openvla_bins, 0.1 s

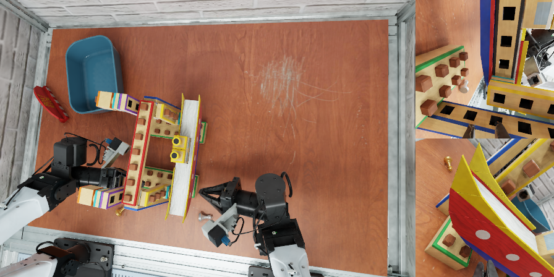R -7 139 584, -90 -11 43, -18 -79 -58, 4. L -183 122 617, 98 14 11, 12 -8 -99, 16. Camera 696, -17 -10 -98

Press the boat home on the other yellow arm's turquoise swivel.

128 128 128 128 128 128 13 128 128 128 128 127 128 43
